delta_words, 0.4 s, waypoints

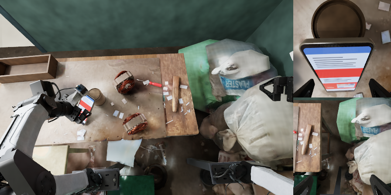R 416 406 189, -5 88 48, 100 2 7, 95. L -306 647 186, 23 93 28, 80 -2 -60, 91. Camera 727, 0 94 35, 100 0 0

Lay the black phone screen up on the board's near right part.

R right 0 L left 2 down 25 away 4 tipnear 1 ccw 1 tipleft 1 close 1
